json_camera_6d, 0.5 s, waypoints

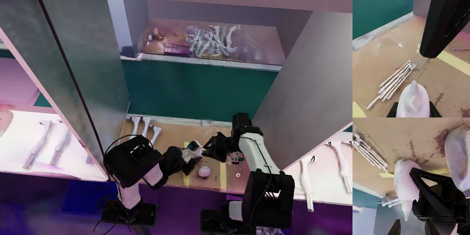R 117 135 877, -63 28 72, -30 77 -56, 29. L 90 166 940, 74 -18 64, 57 68 -46, 31. Camera 902, 3 -57 -82
{"right": {"position": [0.117, 0.135, 0.877], "rotation": [0.715, 0.569, 0.407, -0.297, 0.774, -0.560], "gripper": 0.029}, "left": {"position": [0.090, 0.166, 0.940], "rotation": [0.352, -0.711, -0.609, 0.569, 0.679, -0.464], "gripper": 0.031}}

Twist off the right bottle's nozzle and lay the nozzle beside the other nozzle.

{"right": {"position": [0.115, 0.133, 0.874], "rotation": [0.687, 0.591, 0.424, -0.321, 0.769, -0.552], "gripper": 0.030}, "left": {"position": [0.085, 0.165, 0.939], "rotation": [0.342, -0.716, -0.609, 0.585, 0.669, -0.458], "gripper": 0.020}}
